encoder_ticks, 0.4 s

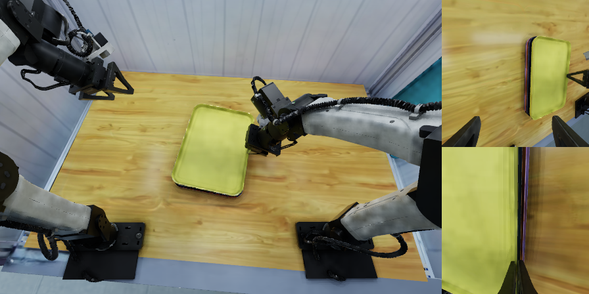R joints 34 93 54 -37 -15 48, 242 -93 48, 6 35 -93, -20 -91 -35, 3. L joints 6 95 91 -79 31 11, 326 260 214, 18 -51 -84, -17 -86 48, 76. Camera -33 0 615, 45 0 -89, 0 -100 0
2438,3104,2664,1631,1880,2599,3,2121,3123,3088,1149,2404,2179,76

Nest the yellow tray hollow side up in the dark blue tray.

2425,3096,2658,1628,1877,2585,0,2121,3123,3088,1149,2404,2179,76
